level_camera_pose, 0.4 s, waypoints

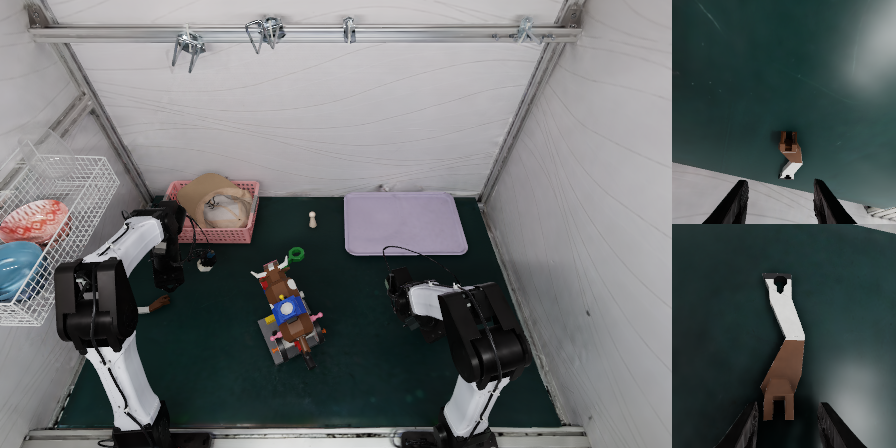R 283 881 406, 63 75 17, 29 -3 -95, 45. L -438 816 497, -27 96 -2, 36 8 -93, 45. Camera 900, 0 76 65, 100 0 0
R571720351563575517529497405045 L391704374473596498536508407045

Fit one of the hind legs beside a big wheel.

R571720353563575519529499404046 L386708373468594488537500407045
